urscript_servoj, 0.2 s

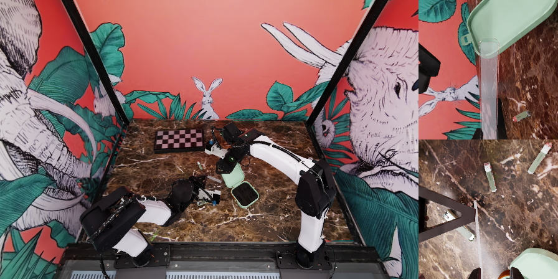R joints 39 111 96 -59 -19 -18, 307 11 149, 0 43 -90, 86 -47 -22, 22. L joints -47 85 17 49 -11 85, 291 73 105, 80 -49 -34, -32 14 -94, 11. Camera -121 55 880, 63 0 -78, 1 -100 1
servoj([0.6859, 1.9347, 1.6828, -1.0241, -0.3286, -0.3192]) # right
rq_move(194) # right
servoj([-0.8202, 1.4898, 0.2960, 0.8577, -0.2001, 1.4759]) # left
rq_move(225) # left

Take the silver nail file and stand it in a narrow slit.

servoj([0.7006, 1.9746, 1.7276, -1.0755, -0.3682, -0.3496]) # right
rq_move(193) # right
servoj([-0.8178, 1.5382, 0.2994, 0.9800, -0.1635, 1.5227]) # left
rq_move(255) # left
